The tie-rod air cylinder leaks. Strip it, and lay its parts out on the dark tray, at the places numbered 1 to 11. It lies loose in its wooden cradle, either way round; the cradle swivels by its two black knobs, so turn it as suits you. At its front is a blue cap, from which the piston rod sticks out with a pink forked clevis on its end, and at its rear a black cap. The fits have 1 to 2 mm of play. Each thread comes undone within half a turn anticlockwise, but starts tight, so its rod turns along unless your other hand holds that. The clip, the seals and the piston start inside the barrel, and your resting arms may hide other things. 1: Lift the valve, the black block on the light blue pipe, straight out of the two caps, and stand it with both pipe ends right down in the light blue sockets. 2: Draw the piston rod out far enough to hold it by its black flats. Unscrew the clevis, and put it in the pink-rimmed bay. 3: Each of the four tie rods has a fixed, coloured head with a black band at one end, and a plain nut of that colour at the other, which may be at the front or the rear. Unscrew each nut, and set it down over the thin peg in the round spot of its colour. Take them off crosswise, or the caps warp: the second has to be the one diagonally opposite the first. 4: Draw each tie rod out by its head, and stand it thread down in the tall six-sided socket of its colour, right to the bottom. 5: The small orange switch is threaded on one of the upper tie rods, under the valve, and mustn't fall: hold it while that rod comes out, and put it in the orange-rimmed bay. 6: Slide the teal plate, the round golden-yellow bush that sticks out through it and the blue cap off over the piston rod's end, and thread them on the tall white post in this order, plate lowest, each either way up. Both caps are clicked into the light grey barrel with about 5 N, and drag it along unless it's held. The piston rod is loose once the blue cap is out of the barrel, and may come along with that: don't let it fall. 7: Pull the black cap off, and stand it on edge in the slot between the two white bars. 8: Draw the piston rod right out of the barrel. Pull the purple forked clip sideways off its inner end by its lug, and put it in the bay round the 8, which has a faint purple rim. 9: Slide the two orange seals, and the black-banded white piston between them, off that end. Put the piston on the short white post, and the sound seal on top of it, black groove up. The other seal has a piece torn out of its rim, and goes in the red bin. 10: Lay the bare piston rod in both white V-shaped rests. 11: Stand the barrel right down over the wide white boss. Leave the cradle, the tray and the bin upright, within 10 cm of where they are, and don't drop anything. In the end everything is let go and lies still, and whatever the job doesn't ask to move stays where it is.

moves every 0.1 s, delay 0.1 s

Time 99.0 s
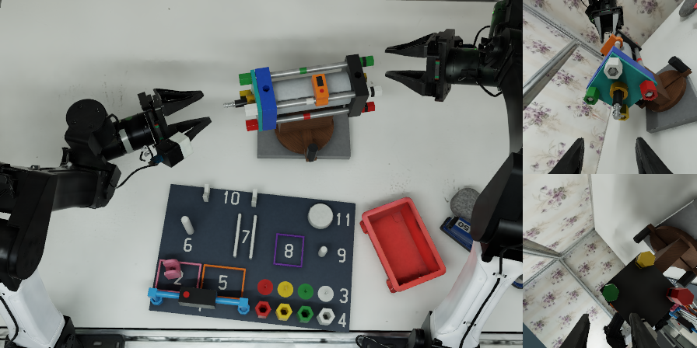C570 R557696376413539530511575435035 L481705360593500536519584450044

L503481511535509506500
L502484511535508506500
L502486510534507507500
L502489510533506508500
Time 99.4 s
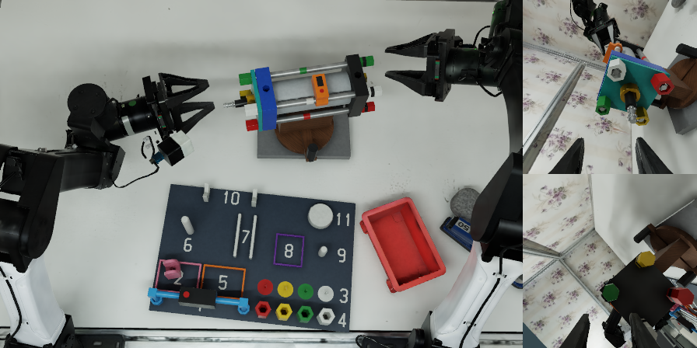C570 R557696376413539530511575435035 L483702364596495526512596475044

L503490508531506509500
L504493507529505509500
L503496506523504507500
L504499506522503507500
